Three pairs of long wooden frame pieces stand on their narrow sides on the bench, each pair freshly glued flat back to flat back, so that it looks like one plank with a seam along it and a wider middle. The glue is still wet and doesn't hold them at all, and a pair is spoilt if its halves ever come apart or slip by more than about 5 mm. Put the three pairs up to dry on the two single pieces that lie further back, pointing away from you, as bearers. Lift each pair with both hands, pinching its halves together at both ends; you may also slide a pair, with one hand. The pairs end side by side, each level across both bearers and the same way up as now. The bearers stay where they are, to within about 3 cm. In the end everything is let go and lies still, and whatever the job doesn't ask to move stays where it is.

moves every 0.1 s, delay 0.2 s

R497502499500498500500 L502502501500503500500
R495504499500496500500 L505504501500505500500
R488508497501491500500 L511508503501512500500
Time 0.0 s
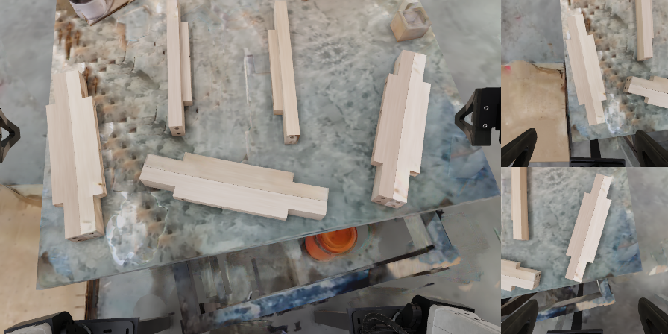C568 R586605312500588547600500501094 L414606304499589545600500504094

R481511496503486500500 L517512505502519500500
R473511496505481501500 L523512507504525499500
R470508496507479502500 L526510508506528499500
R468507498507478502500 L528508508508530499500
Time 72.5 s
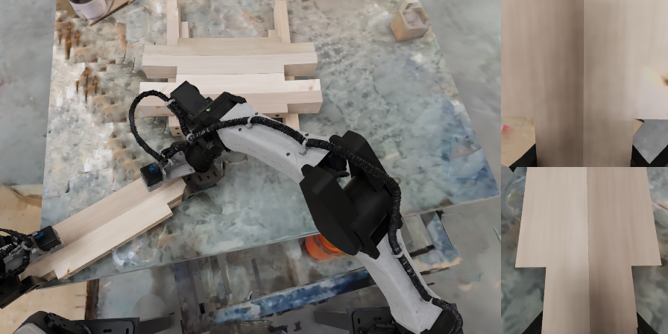C568 R465677309449580468446499584056 L404676268521597513555500416056

R502502496
R502502497
R501501497
R501501497
R501501497
R501501497
R502501497
R501501497
R501501497
R501501497
R501501497
R501501497
R501497497 L500497499
R502494497 L500494499
R503483497 L501483501500500499490
R505472498499501499490 L502473502501501499490
R515458500500503499490 L510461508502503498490
R524445504502505498490 L518454516504506498490
R539445507504508497490 L528458525506508496490
R550448508504509498490 L537466530507510494490
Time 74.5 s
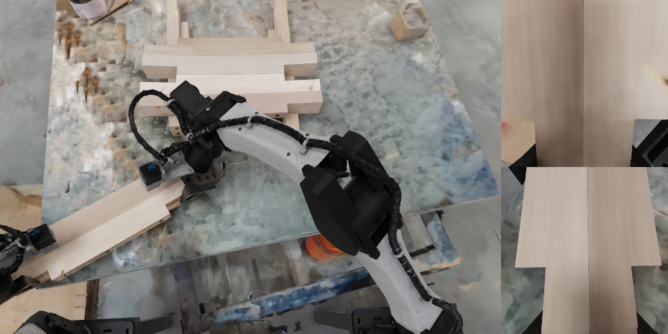C568 R465675307448578465447503585056 L403670267519598508553497416056

R547457506504508498490 L536477526506509494490
R545464508504509499490 L535482528507509495490
R545468510505509501490 L534484532507510496490
R543470510506509501490 L532486533508509496490
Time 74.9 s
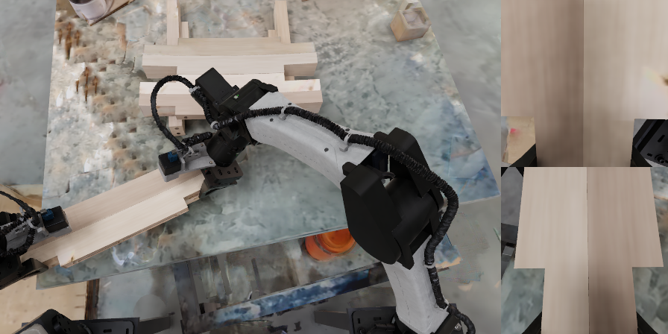C568 R477667308448579468454506589056 L412662273520598505546495411056

R542471511507510502490 L532488537509510496490
R543473513508511502490 L533490540509511496490
R539475514508510502490 L530491540509511497490
R540474517509511502490 L531491544510511497490
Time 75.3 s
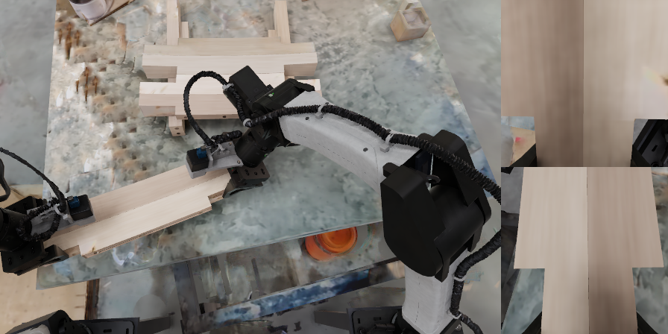C568 R490664307447579471462508592056 L422660278522598501538492408056

R540475519510511502490 L532492545511511497490
R538476517510510502490 L530493543511511497490
R539476517510510502490 L533494544510511496490
R540477517510511502490 L534493545510512496490
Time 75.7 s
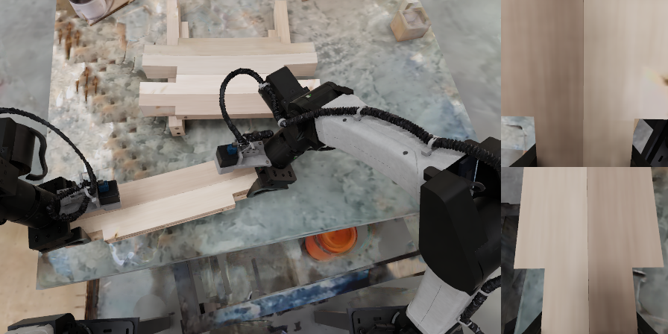C568 R502663307445580475471509595056 L431659286522597498529491405056

R538477517510510502490 L532494543510511496490
R539477516510510501490 L534494543510511496490
R537478516510510501490 L533494541510511496490
R536478514510510501490 L533494540509511496490
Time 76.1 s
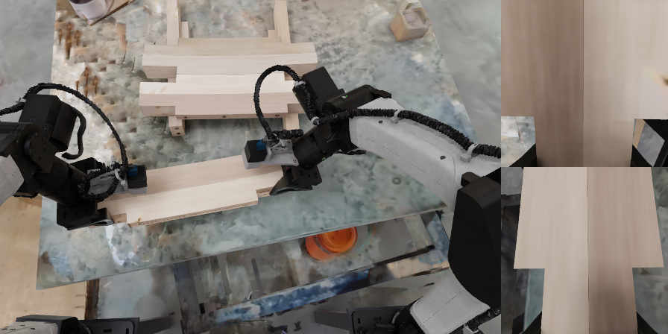C568 R514662309443580481481509598056 L442658295522597496519491402056

R527479513510507501490 L524495533509508496490
R522479513510506501490 L520495529509507496490
R520479512509506501490 L519495526509507496490
R521479511509506501490 L520495527508507496490
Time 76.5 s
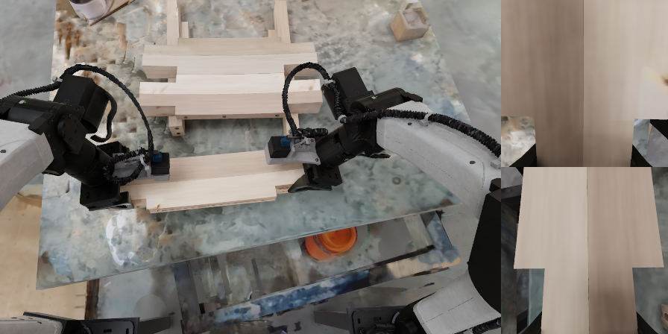C568 R522662310442580486488509599056 L449658301522597495513492401056

R520479511509506501490 L519495527508506496490
R518479511509505501490 L516495525508506496490
R516480510508504501490 L515495522508505496490
R515480509508504501490 L514495521508505496490
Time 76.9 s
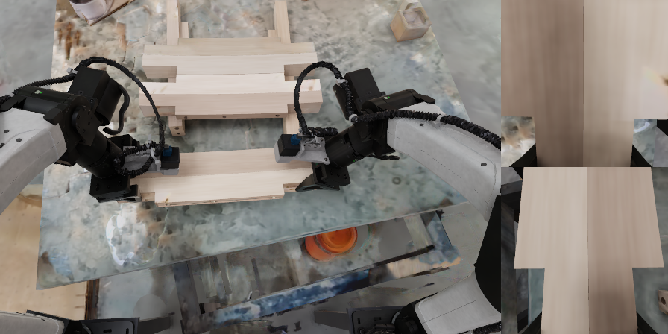C568 R526662311441580488491508599056 L452658304522597494509492401056

R516480509508504501490 L515495521508505496490
R516480508508505501490 L515495521507506496490
R514479508508504501490 L513495520507505496490
R511479507508504500490 L510495517507504496490
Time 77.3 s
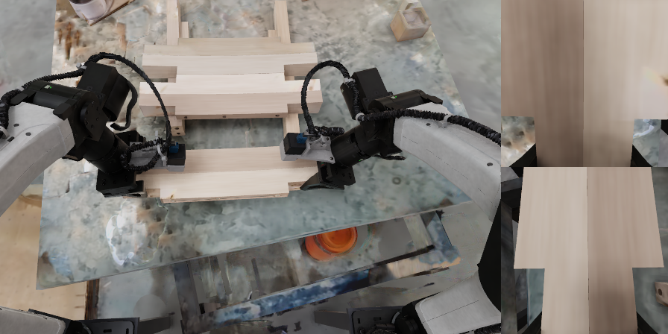C568 R529662311441580490493507599056 L455658306522597495507493400056

R508479507508503500490 L508495515507504496490
R508480507507503501490 L507495514507504496490
R508480506507503501490 L507495514507504496490
R508479507508503500490 L507495514507504496490
R507481506507502501490 L507496513506504496490
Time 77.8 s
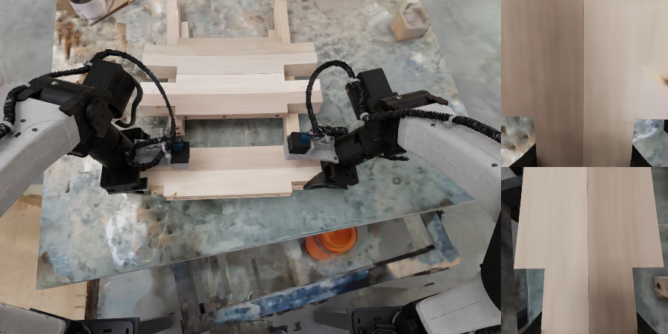C568 R530662312441580491494507600056 L456658307522597495506493400056

R504484505505502501490 L505497509505503496490
R500490503503500502490 L502499505502502498490
R498493502502500503490 L500501502
R497494502501499503490
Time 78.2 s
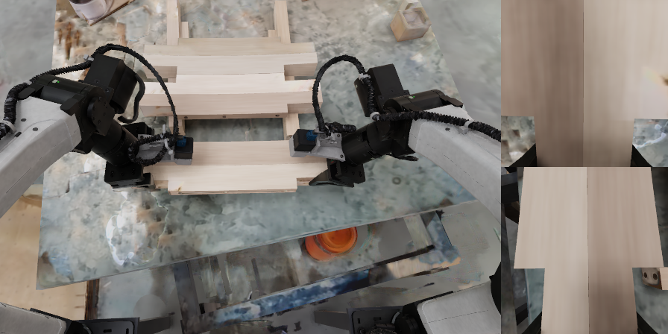C568 R532658313443582496497502600056 L458657310525597499503498400056

R497495502501499503490 L498501501
R496495502501499503490 L498501501
R496495502501499503490 L498501500
R496495502501499503490 L498501500
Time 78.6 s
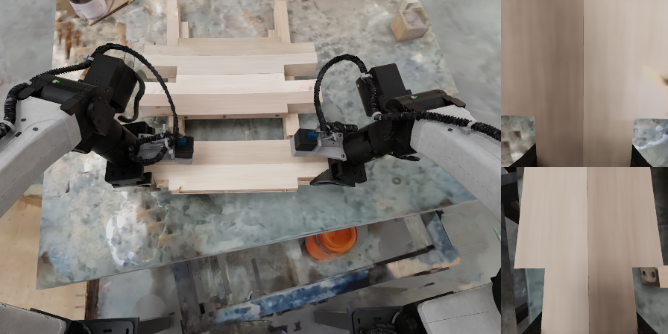C568 R532658313443582497497502600056 L459657310526597499503499400056

R496496502 L498501500
R496496502 L498501500
R497496502 L498501500
R497497502
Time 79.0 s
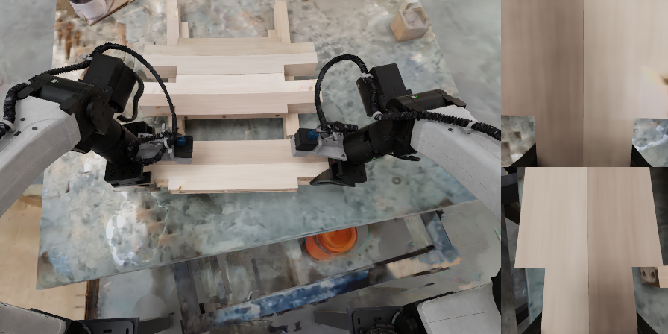C568 R532658313442582497497502600056 L459657310526596499503498400056

R497497501
R497498501 L499501499
R498498501 L499501499
R498498501 L499501499
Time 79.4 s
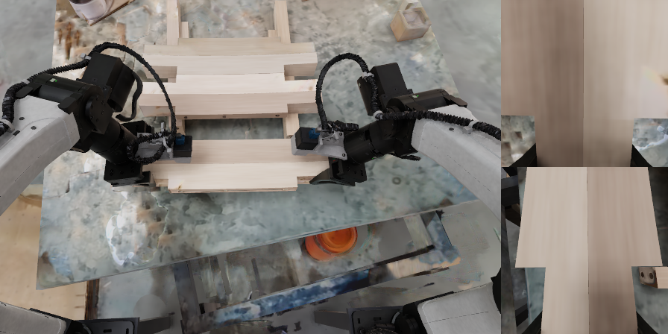C568 R532657313441581497497501600056 L459657311527596500503499400056

R498499500 L499501498
R498499500 L499502498
R498499500 L499502498
R498500502 L499503500
R498501504 L499504502
R498504509 L498506507
R497507514 L498509512
R496511520 L498513516
R496513522 L497515518
R496511517 L497512513
R496509516 L497510512
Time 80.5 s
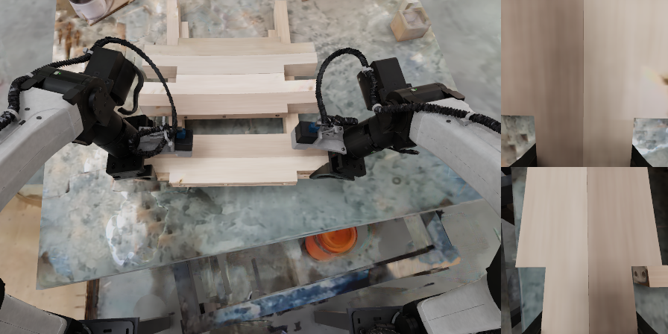C568 R532658317442581497498502600056 L459658315527596499502499400056

R496508516 L497509512
R496508515 L497508511
R496509514 L497508510
R496509513 L497508508
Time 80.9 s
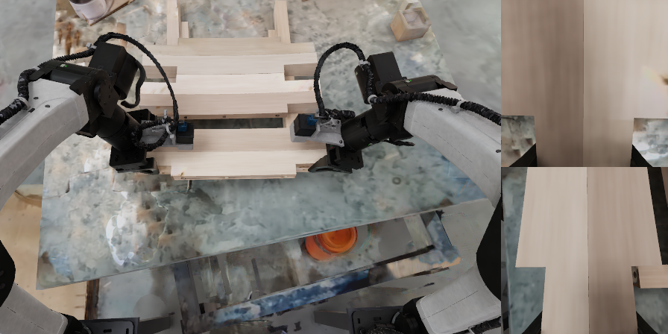C568 R532660321442581497498502600056 L459660319528596499502498400056

R496508513 L496508508
R496508512 L496508508
R496508512 L497508508
R496508511 L497507507
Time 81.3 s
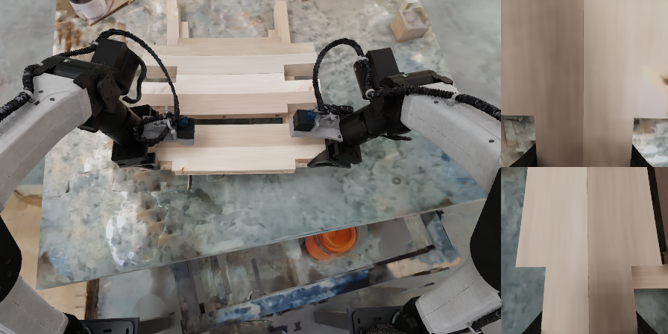C568 R532661324442581497498502600056 L459662321528596499502498400056

R496508510 L497507506
R496508509 L497507504
R496507507 L497506503
R496507506 L497506502
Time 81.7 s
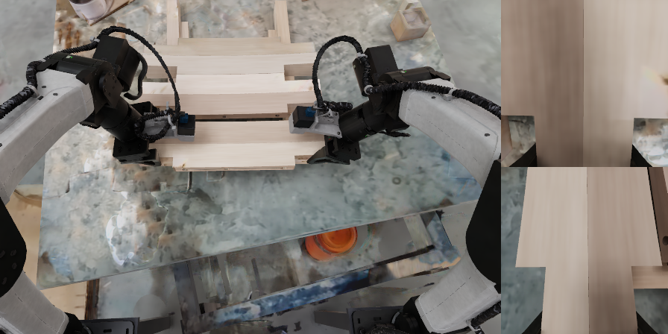C568 R532662326442581497498502600056 L459662323528596499502499400056

R496506505 L497505501
R496506505 L497505500
R496506505 L496505500
R497506504 L497505500
R497504503 L497504500
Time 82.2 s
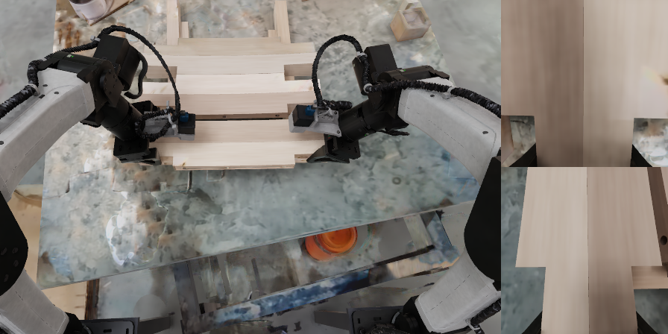C568 R532662326442581497497502600056 L459663324528596499503499400056

R498502502 L498503499
R499500502 L498502499
L499502498
L499501498
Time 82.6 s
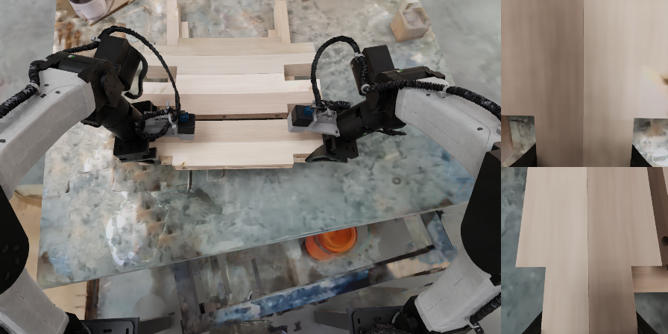C568 R532664327441581497497501600056 L458663324527596500503499400056

L499501498
L499501498
L499501498
L499501498
L499501498
L499501498
L499501498
L499501498
L499501498
L499501498
L499501498
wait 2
R499500501 L499502500
R499500502 L499503501500500499490
R499499506500500499490 L499504505
R499498509 L500505507
R500497512 L500504511
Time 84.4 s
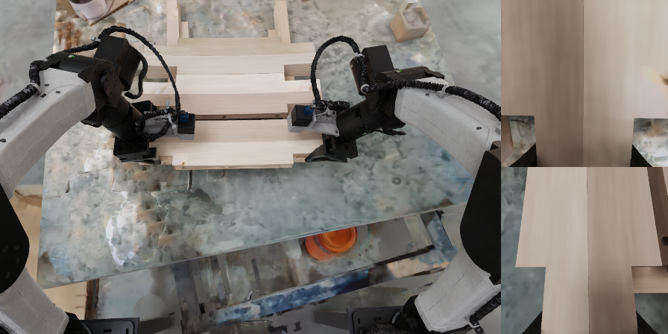C568 R532664327441581497497501600056 L458664325527596500503499400056

R501496511500501498490 L501503512
R501496511 L501502512
R502496510 L501502511
R502497510 L501501511
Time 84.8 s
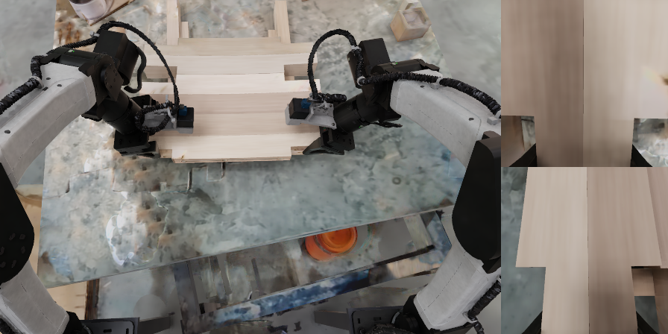C568 R531664332441581498497500600056 L457665329527596501503501400056

R502498514 L501501515
R502498520 L501500520
R502497524 L502499525503500498490
R502497528504500500490 L502499528504500498490
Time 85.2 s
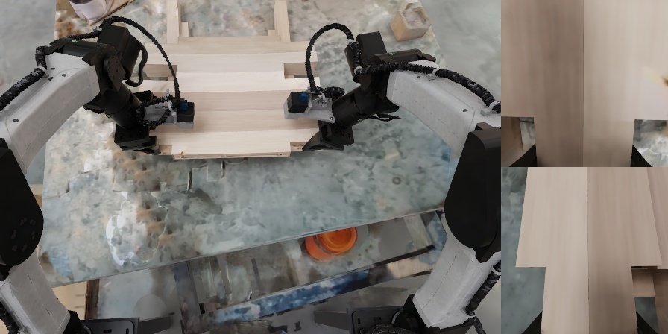C568 R531664334442581494497505600056 L457665331526596497503496400056

R501497528504500500490 L502498529504500498490
R502496527503500500490 L503498529503501498490
R502496526 L503497528503501498490
R503496525 L503497527503501498490
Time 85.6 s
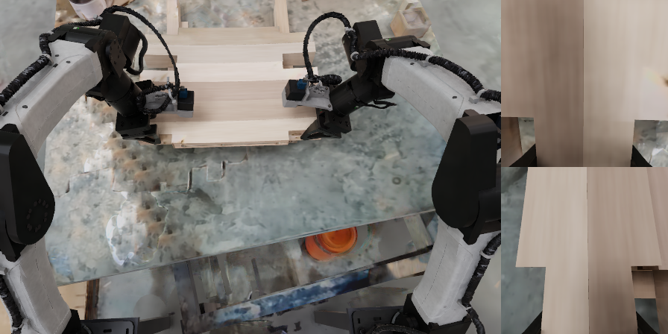C568 R530664341442581494496504600056 L457665337526596497504496400056

R503497524 L503498526502500498490
R503497523 L503498525
R503497523 L503498525
R503497521 L503499523
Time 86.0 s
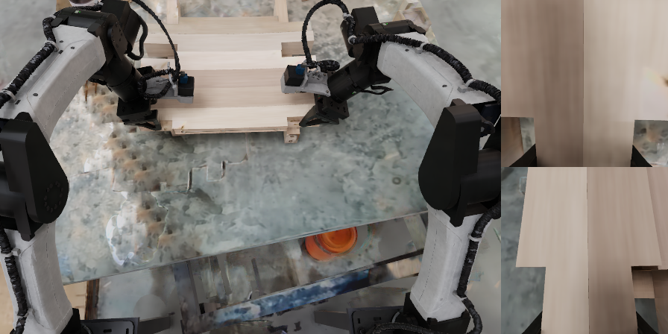C568 R530664348442581495496503600056 L456665345526596498504497400056

R503498520 L503499521
R503498518 L503499519
R503498515 L503500516
R504498509 L503500511
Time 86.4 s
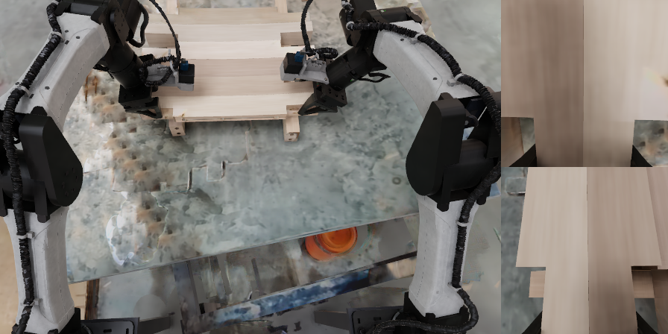C568 R530664355442581495496503600056 L456665352526597498504497400056

R504500505 L504501506
R504501503 L504503504
R504504502 L504505502
R504506500 L503507500
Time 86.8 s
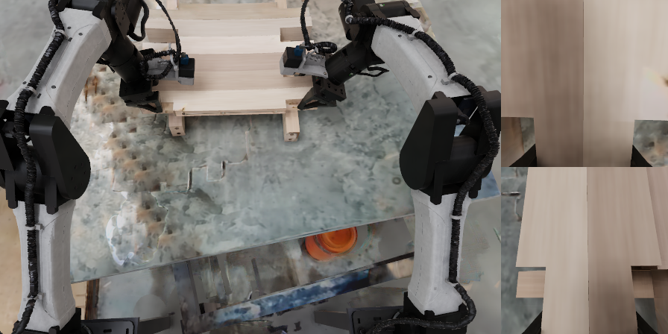C568 R530664358442581496496503600056 L456665355526597499504498400056

R504507498 L503508499
R504509497 L503509499
R504509497 L503509498
R505508496 L503508498
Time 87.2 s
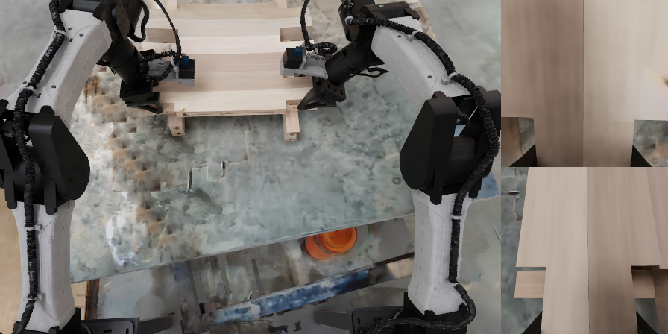C568 R530665358441581496496502600056 L456666355526597499504498400056

R505507496 L504508498
R505507495500501497490 L504508498
R505507495499501497490 L504508498
R505507495499501497490 L503508498
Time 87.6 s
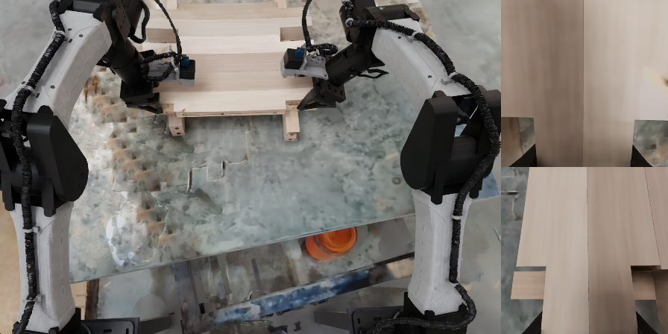C568 R530665358440580496496501600056 L456666355526597500504499400056

R505507495499501497490 L503508498
R505507495499501497490 L504508498
R505506496499501496490 L504508497
R505506497499501496490 L504508497
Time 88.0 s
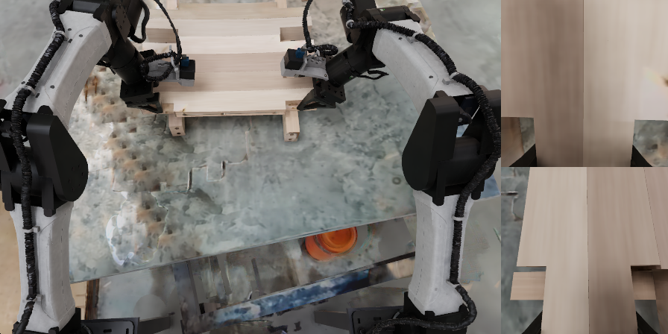C568 R530666358440580498496500600056 L456666355526597501504500400056

R505506498499500496490 L503508497
R505506498499500496490 L503508497
R504505498499500496490 L504508497498500498490
R504505498499500496490 L504508497
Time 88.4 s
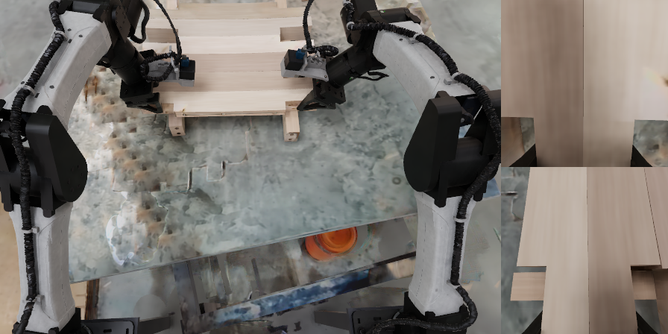C568 R530666358439580498497500600056 L456666355526597501503500400056

R504505498499500497490 L504508497498500498490
R504505498499500497490 L503508497498500498490
R504505498499500497490 L503508497498500498490
R504505498499500497490 L503508497498500498490
R504505498499500497490 L503508497498500498490
R504505498499500497490 L503508497498500498490
R504505498499500497490 L503508497498500498490
R504505498499500497490 L503508497498500498490
R504505498499500497490 L502508497
R504505498499501497490 L502508497498500498490
R503504498499500497490 L503508497498500498490
R503504498499500498528 L503508497498500498528
R503504498498500498528 L503508497498500498528
R501501499499500500519 L503506496498500497519
R496496503501500503500 L504502496498499497500
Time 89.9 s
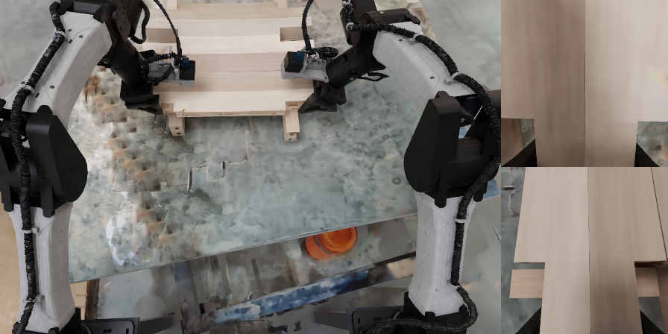C568 R531668357444583497497502600081 L456668356525597502503501400082

R494495504501500504500 L504500496498499497500
R494495504501500504500 L505497497498499497500
R497490504501500504500 L502492497499499497500
R499485504501500504500 L499487497
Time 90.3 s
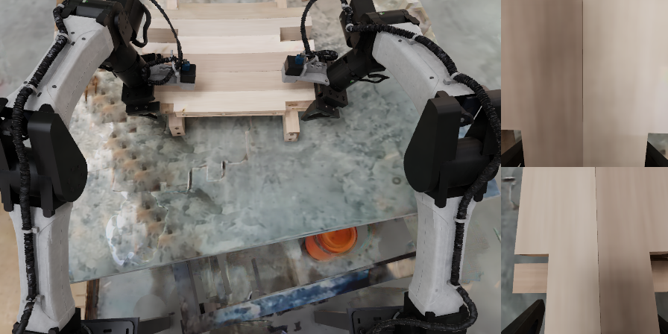C568 R532668356445583496497503600082 L456669355525597501503501400082

R505473504501500504500 L493475497
R511464504501500503500 L488462497
R516456502 L482450497503499499500
R521454500 L477451493504498500500
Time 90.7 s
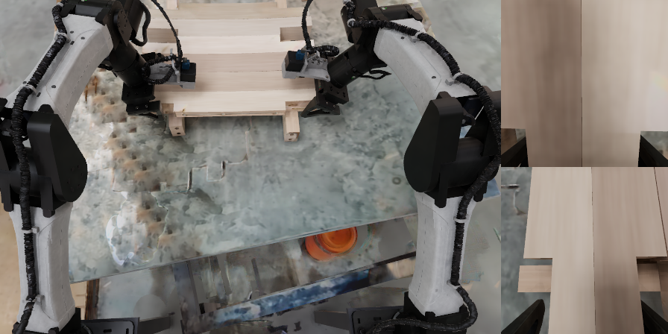C568 R531664357444582497497501600082 L456666356527596502503501400082

R523461486497500502500 L477459475497499500500
R522470471496500502500 L480452465495501500500
R518480458494500501500 L485451455496502500500
R514474457 L488455452498502500500
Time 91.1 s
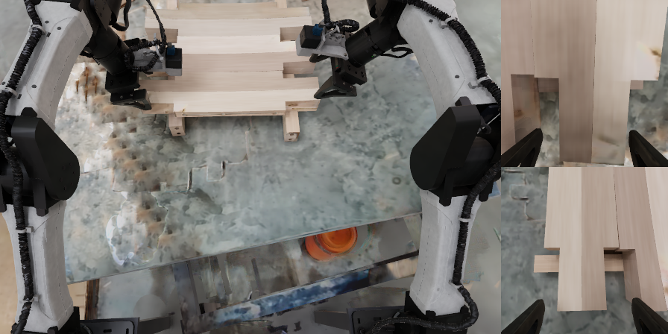C568 R537651358443582500497498600082 L451658356527596503505502400082

R510468469504500502500 L492463456
R508472477506500502500 L493469467
R508481484506500502500 L494476476
R507487488505500502500 L494481480
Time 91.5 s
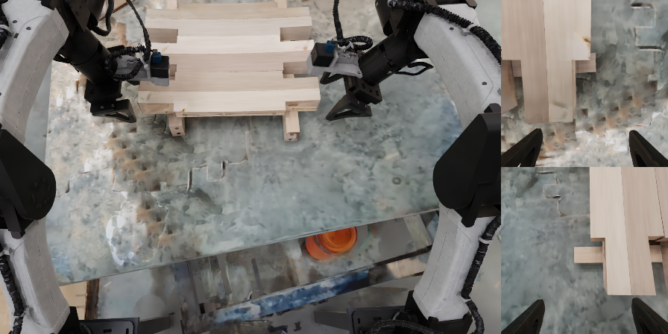C568 R540646343443582493496506600082 L448649342527596498503497400082

R506488492506501503500 L494481485504500499500
R506486495507501503500 L495479489505500499500
R505485497508501503500 L495479492506500499500
R504484499508501503500 L496480491506500499500
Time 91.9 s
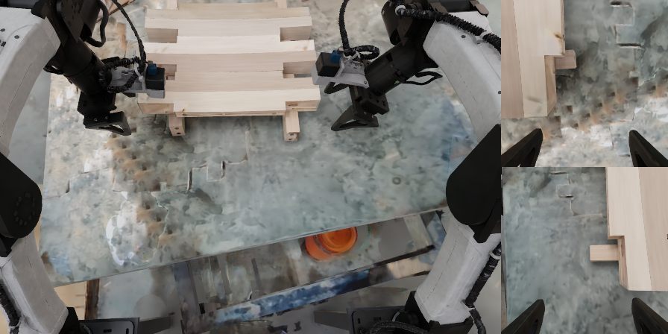C568 R542646337444582491496509600082 L446649336527596495503494400082

R504486498508501502500 L496480490505499499500
R504486497507501502500 L497480491505499499500
R504487498507501502500 L497480493505499499500
R503487502507501502500 L497482495505499499500
